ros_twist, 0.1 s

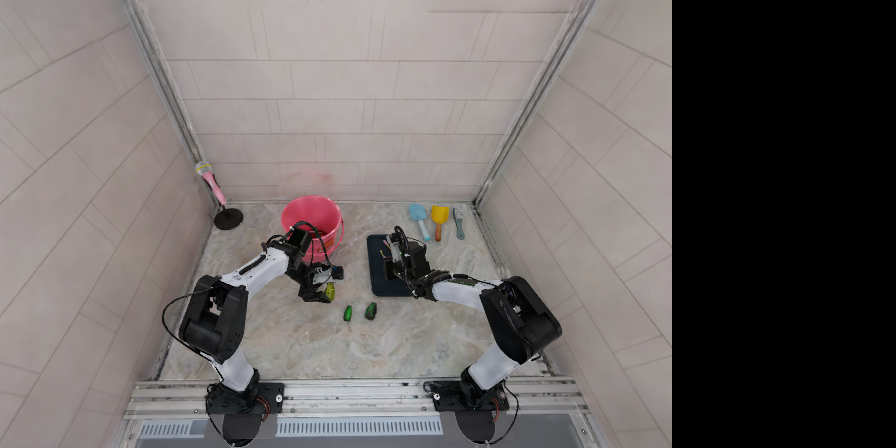R 396 -122 76, 72 31 -62, -32 94 10, 9. L 267 82 102, -10 -63 -77, 99 -15 0, 60. Camera -127 66 892, 65 -1 -76, -1 -100 0

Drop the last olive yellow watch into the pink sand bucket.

right_twist: {linear: {x: -0.089, y: 0.039, z: 0.015}, angular: {x: 0.15, y: 0.29, z: 1.04}}
right_gripper: {position: 0.000}
left_twist: {linear: {x: 0.098, y: -0.068, z: 0.057}, angular: {x: -0.05, y: -0.26, z: 0.67}}
left_gripper: {position: 0.049}
